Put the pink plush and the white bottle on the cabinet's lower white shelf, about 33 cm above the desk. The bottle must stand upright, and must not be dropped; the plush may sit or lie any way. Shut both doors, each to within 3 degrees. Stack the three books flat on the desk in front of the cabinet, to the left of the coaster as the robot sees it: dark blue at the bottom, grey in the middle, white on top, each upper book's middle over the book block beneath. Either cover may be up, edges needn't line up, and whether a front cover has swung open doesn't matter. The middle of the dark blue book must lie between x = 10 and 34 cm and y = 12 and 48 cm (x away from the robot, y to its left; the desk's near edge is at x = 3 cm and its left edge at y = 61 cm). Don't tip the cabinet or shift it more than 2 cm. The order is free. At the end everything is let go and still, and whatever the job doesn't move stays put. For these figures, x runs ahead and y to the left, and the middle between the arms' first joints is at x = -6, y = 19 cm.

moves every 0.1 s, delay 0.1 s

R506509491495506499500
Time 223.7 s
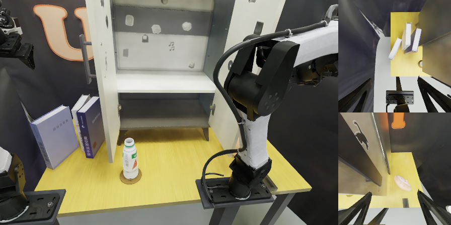C531 R597546393488556582599501514092 L387548386493590544599500515092

R512518483489513498500
R505532470482521497500
R496540461478527497500
R481544453479529498500
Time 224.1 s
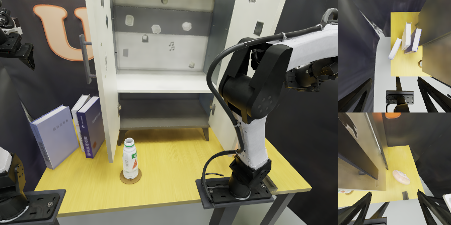C531 R596555386501567574600500499092 L387548386493590544599500515092

R473546449481530499500
R462549454484523501500
R455551459486516504500
R457547471489505506500
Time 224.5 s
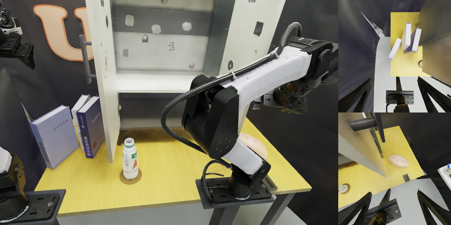C531 R581569371516578560598496480092 L387548386493590544599500515092

R462543479492498506500
R467535490494493507500
R469529496496490507500
R473523501497489508500
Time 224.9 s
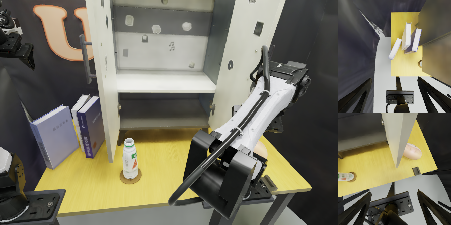C531 R567582367501584555600502495092 L387548386493590544599500515092

R477520505498490508500
R475517509498488508500
R471516511498486508500
R467515512498485507500
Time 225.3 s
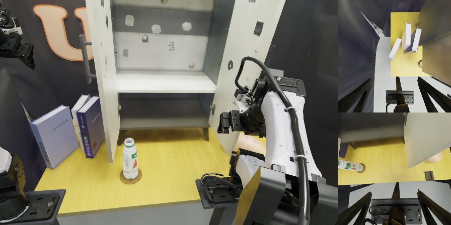C531 R557588371484583553598509516092 L387548386493590544599500515092

R465516513497485507500
R461517513497485506500
R458517513497484505500
R452518512498483503500
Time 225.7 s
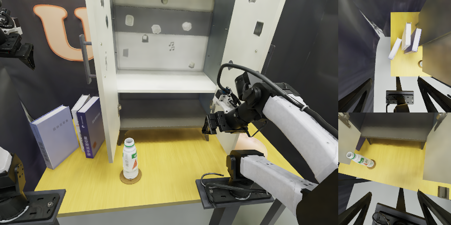C531 R543592376465581547590516541092 L387548386493590544599500515092

R448518512499483502500
R446520508501484501500
R446521506502485500500
R447521504504486499500
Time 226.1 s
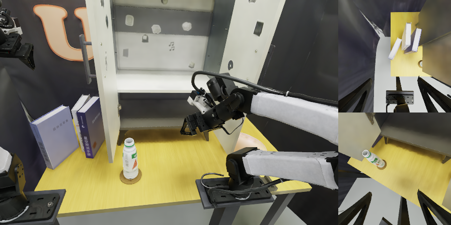C531 R523597381450578539576517563092 L387548386493590544599500515092

R448521503505487499500
R450522501506487498500
R450522500507488498500
R450523499508488498500
